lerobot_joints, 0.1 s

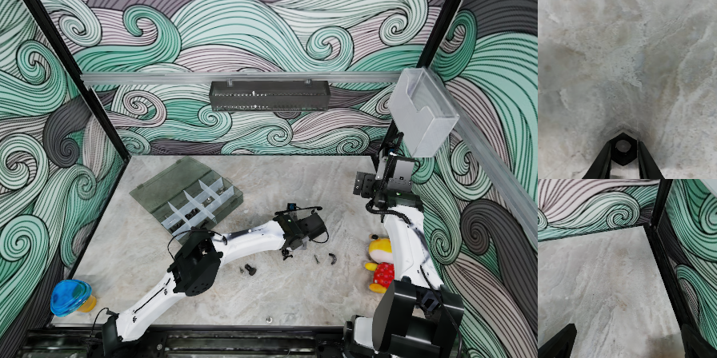R joints -14 78 66 -27 -3 -2, 400 -400 245, 76 -15 -64, -20 -98 0, 92. L joints -61 149 127 -54 -27 -56, 330 -143 26, 50 0 -87, -3 -100 -2, 23. Camera -109 -85 866, 64 1 -76, 1 -100 -1
{"right_j1.pos": -14.4, "right_j2.pos": 78.3, "right_j3.pos": 65.8, "right_j4.pos": -26.7, "right_j5.pos": -2.5, "right_j6.pos": -1.8, "right_grip.pos": 100, "left_j1.pos": -60.9, "left_j2.pos": 148.6, "left_j3.pos": 127.2, "left_j4.pos": -54.1, "left_j5.pos": -26.7, "left_j6.pos": -56.0, "left_grip.pos": 25}

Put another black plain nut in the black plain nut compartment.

{"right_j1.pos": -14.4, "right_j2.pos": 78.3, "right_j3.pos": 65.8, "right_j4.pos": -26.7, "right_j5.pos": -2.5, "right_j6.pos": -1.8, "right_grip.pos": 100, "left_j1.pos": -55.9, "left_j2.pos": 134.8, "left_j3.pos": 113.0, "left_j4.pos": -50.7, "left_j5.pos": -22.3, "left_j6.pos": -54.6, "left_grip.pos": 0}
